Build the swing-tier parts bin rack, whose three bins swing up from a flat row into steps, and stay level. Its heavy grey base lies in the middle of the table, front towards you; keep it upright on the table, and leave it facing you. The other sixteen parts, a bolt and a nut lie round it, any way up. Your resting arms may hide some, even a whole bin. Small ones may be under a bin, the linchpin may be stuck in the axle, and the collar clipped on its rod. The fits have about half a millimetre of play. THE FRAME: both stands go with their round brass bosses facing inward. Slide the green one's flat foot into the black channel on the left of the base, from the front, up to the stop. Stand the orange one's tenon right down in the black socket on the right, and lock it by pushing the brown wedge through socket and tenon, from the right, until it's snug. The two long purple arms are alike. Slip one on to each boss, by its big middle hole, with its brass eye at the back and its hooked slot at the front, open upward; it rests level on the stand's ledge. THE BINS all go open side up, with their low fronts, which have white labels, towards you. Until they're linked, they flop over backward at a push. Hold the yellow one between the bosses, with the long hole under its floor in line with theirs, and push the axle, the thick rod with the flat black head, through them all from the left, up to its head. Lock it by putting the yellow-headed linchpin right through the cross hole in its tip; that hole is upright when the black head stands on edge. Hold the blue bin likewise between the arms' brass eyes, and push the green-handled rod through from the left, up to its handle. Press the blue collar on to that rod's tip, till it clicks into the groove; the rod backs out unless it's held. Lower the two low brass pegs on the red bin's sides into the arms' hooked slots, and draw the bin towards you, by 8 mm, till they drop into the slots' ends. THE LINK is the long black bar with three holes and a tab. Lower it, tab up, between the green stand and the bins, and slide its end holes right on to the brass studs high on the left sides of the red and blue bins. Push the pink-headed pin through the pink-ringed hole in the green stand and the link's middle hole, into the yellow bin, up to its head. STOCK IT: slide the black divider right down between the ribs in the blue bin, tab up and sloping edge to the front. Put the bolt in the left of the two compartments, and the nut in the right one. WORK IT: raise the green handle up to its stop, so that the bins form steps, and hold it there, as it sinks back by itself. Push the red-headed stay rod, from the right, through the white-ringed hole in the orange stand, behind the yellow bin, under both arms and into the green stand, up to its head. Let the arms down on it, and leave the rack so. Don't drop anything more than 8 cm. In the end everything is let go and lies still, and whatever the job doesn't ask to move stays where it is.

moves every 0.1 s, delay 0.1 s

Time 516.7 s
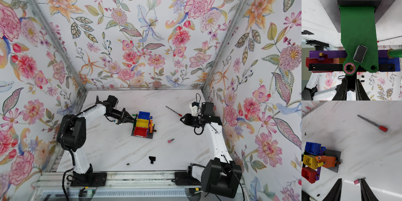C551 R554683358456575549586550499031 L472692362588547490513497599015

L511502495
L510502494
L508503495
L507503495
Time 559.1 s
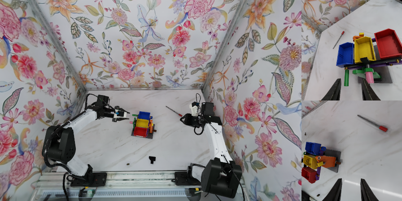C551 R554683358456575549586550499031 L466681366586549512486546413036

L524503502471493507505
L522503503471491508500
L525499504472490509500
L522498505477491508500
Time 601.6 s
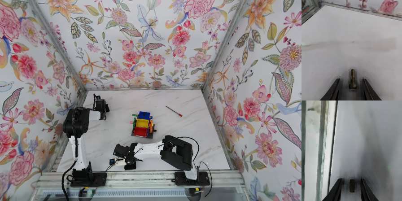C551 R464726302474597496485500599031 L395725417471559575593500536037

R500499500500500500469 L501500501500501499463
R500499500500500500488 L501500501499500499484
R500499500500500500495 L501500500499500500490
R500499500500500500495 L500501500499500500490
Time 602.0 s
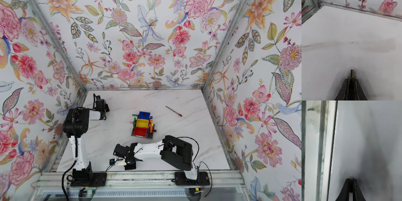C551 R464726302474597496485500599007 L395725417471559575593500536010

R500499500500500500495 L500501499499500500490
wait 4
R502478507503500498495 L505481500498503502490
R504457515505500497495 L510462501496507504490
R508449524509500495495 L513460500494510506490
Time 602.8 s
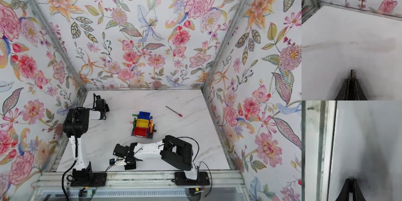C551 R464725303476597497486499599007 L395725417472561574594501535011

R514449528511498494495 L515460500495512508490
R524457533513498491495 L515465500495513509490
R524473524510498491495 L512476498496510507490
R526474523510497490495 L514479497495511507490
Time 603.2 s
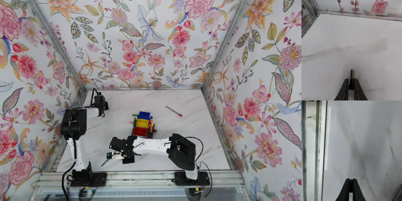C551 R463712309478597505486491599007 L396718417474563573596509527011

R526470524511496490495 L516476498496512507490
R526462529512496490495 L518469500497513508490
R520467524510497493495 L516468502500511506490
R524466523510497492495 L515467501500511506490
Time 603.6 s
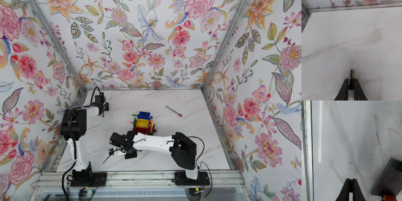C551 R469704317488598515483483597006 L398718415477569568597518515010

R528466522510496490495 L515469499498512506490
R531461526511496489495 L516468498497514507490
R526467521509497492495 L515469500499511506490
R524471526507500495495 L516469498499512506490
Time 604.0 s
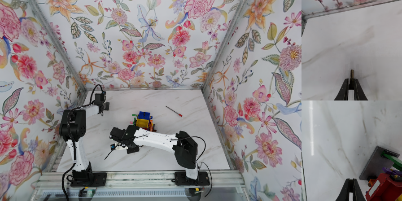C551 R474696324495597524479475595006 L401715415480572567597524503010

R523475531506503498495 L516470497498513507490
R522475538506505500495 L517469496497514507490
R519477543506508505495 L518466495498515508490
R515479544505509508495 L518465494498516508490
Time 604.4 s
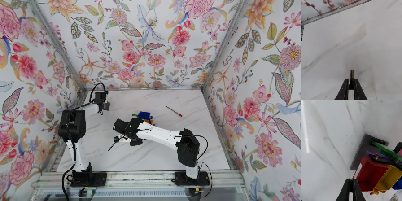C551 R479691333498596528483472594006 L403714413481574564595530493010

R511482544505509511495 L518466493497516508490
R509482544505509513495 L518467493497517507490
R507481543505509514495 L518467492497517507490
R507480544506509515495 L518468490497517507490
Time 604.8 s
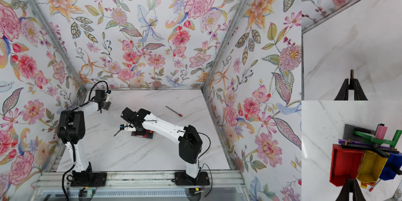C551 R485689349497595532498468595006 L406709412485578561590537475010

R503481530505505512495 L515471493499513505490
R504480531506505512495 L515471492499513505490
R506479533506505513495 L515470491499514505490
R510477540507507514495 L517468489498515506490
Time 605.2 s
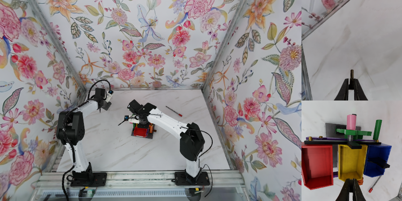C551 R489688359493593535510466593006 L408706409488581558583540462010

R508478533507506512495 L515469492500512504490
R504487531508505511495 L516467491500514504490
R501497531508504512495 L517468487498516505490
R501502529507504511495 L516469487498516505490
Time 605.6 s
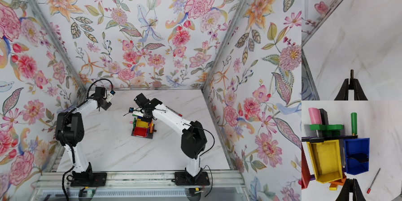C551 R493686370489591540522463590006 L411703407491583555576542450010

R502501521505503508495 L519465484498519506490
R498496513505501506495 L520464481497521507490
R495495506504499504495 L521462477496524507490
R496497503502498503495 L521462474495525508490
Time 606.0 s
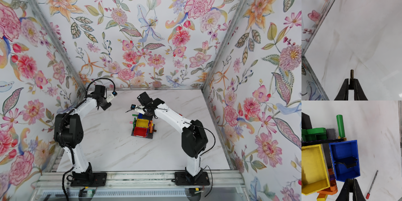C551 R495687376485589544528461588006 L414698403494585552563543436010

R497497501502498503495 L521463471495526507490
R498497501501498502495 L520465468494527507490
R498497500501498502495 L519467468494526507490
R498496500501498502495 L517469469495524506490
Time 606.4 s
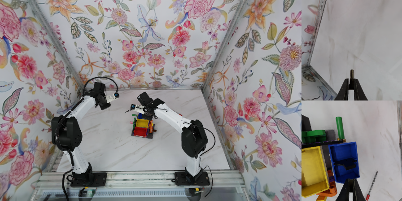C551 R494687376485588544528461588006 L418691397499589546543542420010

R498497500 L516472472496521504490
R498497500 L513477478498514502490
R498496501 L512479481499512501490
R498497500 L511480482500511501490
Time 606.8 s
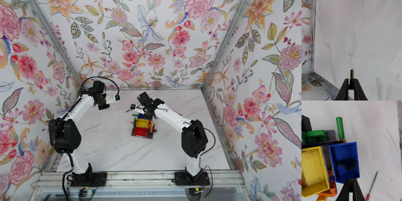C551 R494687376484588544528461588006 L420687392502591541526539412010

R498497501 L511478483500510500490
R498497500 L511476484501510500490
R498496501 L511476485501509499490
R498497501 L511477485501509500490
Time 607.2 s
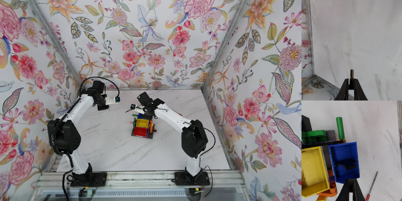C551 R494687376484588544528461588006 L421686389502592539519537409010

R498497500 L511478485501509499490
R498496501 L511480487501507499490
R498497501 L510482489502505498490
R498496501 L509483491502503498490
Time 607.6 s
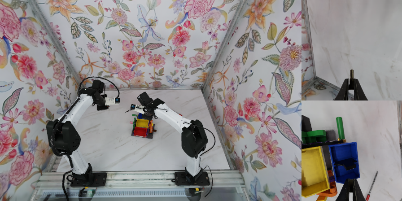C551 R494687376484588544528461588006 L422684387504593537513536408010

R498496501 L508483492503503498490
R498496500 L508483492503502498490
R498496501 L508483493503502498490
R498497501 L508483493503502498490
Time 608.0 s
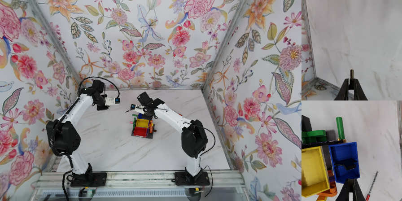C551 R494687376484588544528461588007 L422684387504593536511536407010

R498496501 L508484493503502498490
R498496501 L508484493503502498490
R498497501 L508484493503502498490
R498496501 L508484493503502498490
R498496501 L508484493503502498490
R498496500 L506486494502501498490
R498497500 L504491496
R498496501 L501498498
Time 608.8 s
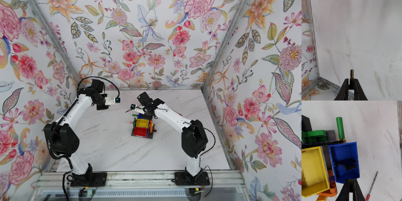C551 R494687376484588544528461588007 L424680385505592539510538408011

R498496501
R498496501
R498496501
R498496501
R498497501
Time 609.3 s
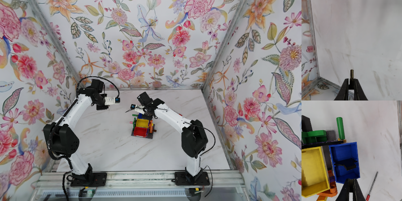C551 R494687376484588544528461588007 L424679385506592539510538408011

R499497501
R500497501
R501497500
R501498500
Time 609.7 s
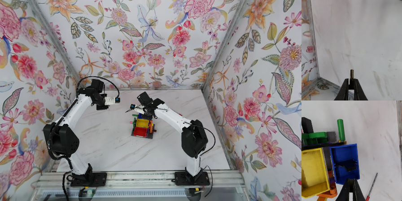C551 R493687376483588544527461588007 L424679385506592539510538408011

R501498500
R501498500
R502500500
R502503500
R500505499
R498505498
R498504499
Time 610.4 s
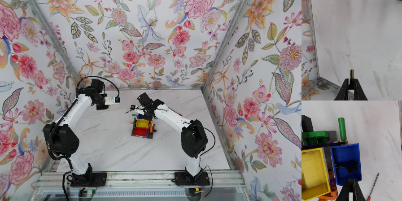C551 R493689376483588544527461588007 L424679385506592539510538408011

R498505499
R499505500
R499505500
R499505501
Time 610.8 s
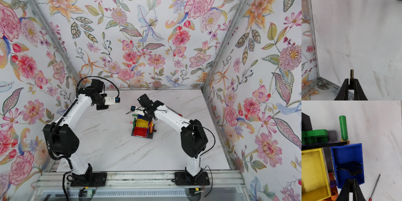C551 R493691376483588544527461588007 L424679385506592539510538408011

R499506500
R499507500
R499507500
R499507501
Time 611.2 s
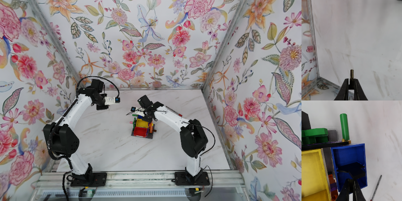C551 R493694376483588544527461588007 L424679385506592539510538408011

R499507501
R499506500
R499504500
R499502500
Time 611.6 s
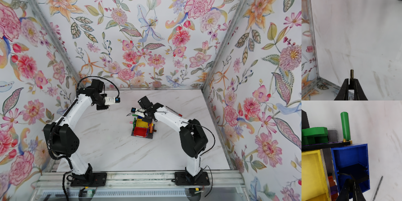C551 R493696376483588544527461588007 L424679385506592539510538408011

hold
hold
R500502499
R500502499
hold
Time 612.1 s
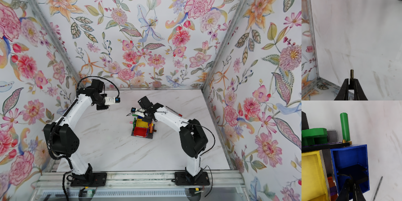C551 R493696376482588545527461588007 L424679385506592539510538408011

hold
hold
hold
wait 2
R499500500500499500514
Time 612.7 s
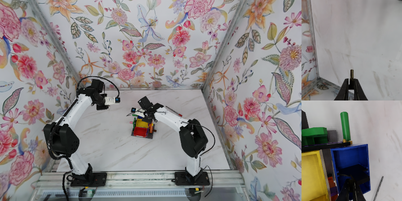C551 R493696376482588545528461588007 L424679385506592539510538408011

R499500499500499500510
R499500499500499500507
hold
hold
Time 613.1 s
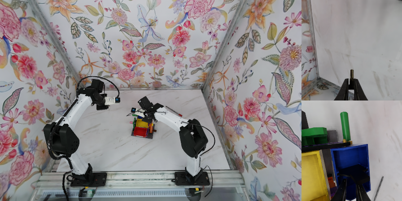C551 R493696376482588545528461588016 L424679385506592539510538408011

hold
hold
R500492500
R500485500
R500477500
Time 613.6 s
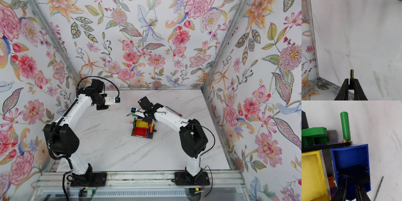C551 R493696376482588544528461588016 L424679385506592539510538408011

R500471501
R500476500
R502485498
R503491497
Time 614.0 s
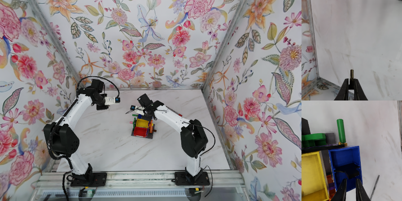C551 R493691377482587545528460587016 L424679385506592539510538408011

R502492497
R501491499
R501491499
R500490500
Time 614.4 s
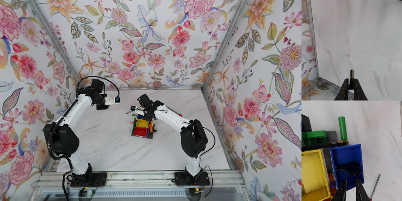C551 R493691376483588544527461588016 L424679385506592539510538408011

R500490500
R500490500
R500490500
R500490500
R500491500
R500492500
R500491500
R500491500
R500491500
R500491500
R499491500
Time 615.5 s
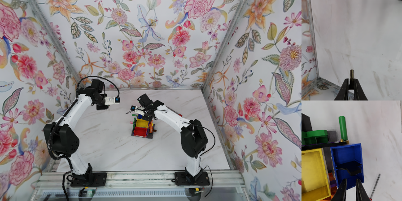C551 R493691376483588544527462588016 L424679385506592539510538408011

R499492501
R499495501
hold
hold
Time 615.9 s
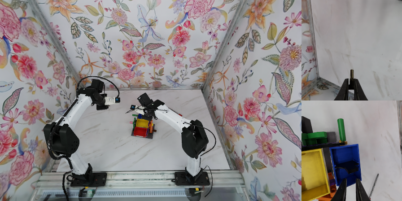C551 R493689376482588545527461588016 L424679385506592539510538408011

hold
R511493508498502503500
R522487516495503506500 L500500501
R527485519494504508500
R535491522493505509500 L515499502
R535501518491503511500 L530498502
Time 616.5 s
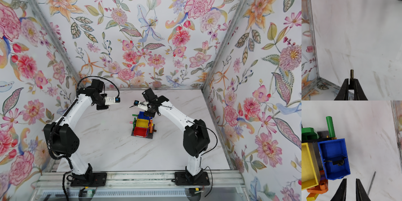C551 R499684381479588544533464587016 L424679385506592539510538408011

R532506515490501512500 L540498502499500500490
R533505515491501513524 L542499500
R532504515493501514524 L538500498498496501490
R530505514493501515513 L534500496498495502490
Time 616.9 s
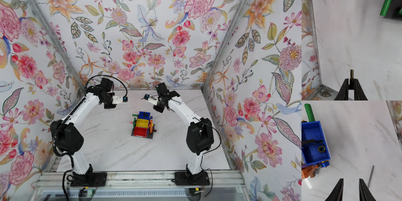C551 R511684387474588540541473587026 L437678386509592539507538408011

R532507513494501516500 L534500494498495502490
R532509513495501516500 L535500493499495502490
R531511513496501516500 L533501492499495502490
R529521512497500515500 L533501491499495502490
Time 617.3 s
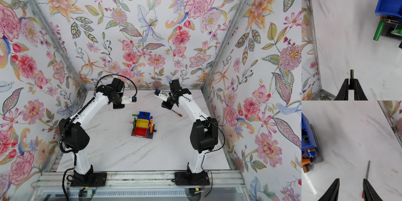C551 R526682393463584539549482585039 L453677385509592538507537408011

R528532510497500515500 L533501490500495502490
R526539509497500515500 L532501489500495502490
R527541508498500515500 L533502487500495502490
R527539508500501515500 L533502486500495502490
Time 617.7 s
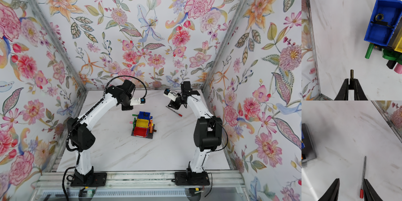C551 R537687396455580540554490583039 L467677382510592538508537407011

R527536506501501514500 L531502486501495502490
R528535504503501514500 L527511487501495502490
R529535501504501515500 L524520489501495502490
R529535499504501515500 L521525492501495502490
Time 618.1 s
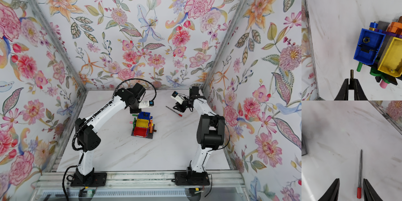C551 R548696397448574543559494581039 L479678377510592538508537408011

R530534495505501515500 L512522497501496502490
R529531493506501515500 L504516501501496502490
R526528490506501514500 L498508504502496502490
R517522493505500512500 L496505504502497502490
